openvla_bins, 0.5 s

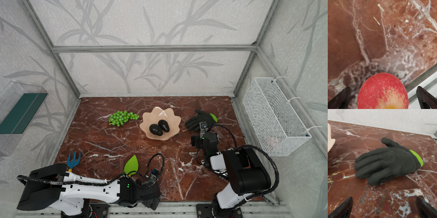R 218 144 952, 1 -40 92, 99 -13 -7, 94. L -60 399 785, 33 38 87, 83 32 -45, 93. Camera 886, -1 -64 -76

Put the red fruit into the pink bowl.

128 128 128 128 128 128 255 128 121 121 130 125 124 104
